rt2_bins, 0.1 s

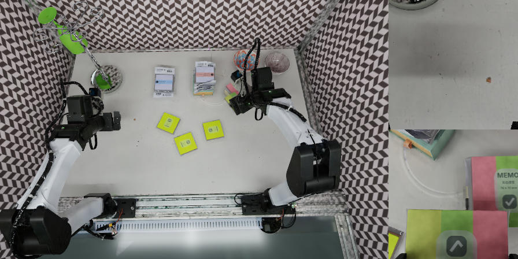R 403 -212 110, 43 25 -86, 52 -85 1, 76. L 328 305 138, 56 0 -83, 0 -100 0, 94. Camera 3 -25 891, 34 0 -94, -2 -100 0

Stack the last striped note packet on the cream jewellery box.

0 128 128 128 128 129 128 78 128 128 128 128 128 128 0
